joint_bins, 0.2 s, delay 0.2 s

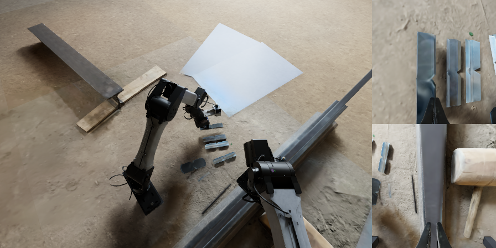R joints 54 123 125 -84 14 49, 294 21 273, 27 -3 -96, 5 -100 4, 10. L joints 23 133 83 -30 28 42, 438 406 48, 32 -38 -87, -42 -88 23, 3. Camera 12 16 902, 34 46 -82, 81 -59 0

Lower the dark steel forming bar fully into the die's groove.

128 128 128 128 128 128 28 128 128 128 128 129 129 0
